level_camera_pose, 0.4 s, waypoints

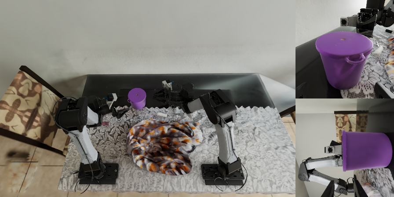R 25 770 469, -100 2 5, 2 100 -2, 30. L -156 803 446, 90 13 42, 42 -1 -91, 95. Camera 869, -2 86 51, 100 2 0
R506692367400502505502600498030 L461701361590513542542499409095

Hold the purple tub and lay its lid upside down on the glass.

R505693368400501505501600499030 L461701362590512542542499409095
